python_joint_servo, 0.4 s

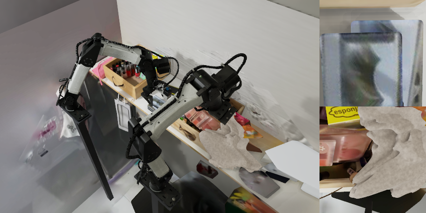R joints -14 76 97 -84 -6 -11, 269 -358 306, 47 -1 -88, -3 -100 0, 94. L joints -40 121 96 -55 17 49, 312 -13 69, -5 -34 -94, -100 1 5, 88. Camera -293 -592 1014, 47 44 -77, 68 -73 0
right.servo_j([-0.242, 1.328, 1.701, -1.468, -0.102, -0.185])
right.gripper.move(0.094)
left.servo_j([-0.691, 2.107, 1.682, -0.960, 0.294, 0.851])
left.gripper.move(0.088)

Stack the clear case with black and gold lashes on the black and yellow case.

left.servo_j([-0.695, 2.110, 1.629, -0.861, 0.275, 0.824])
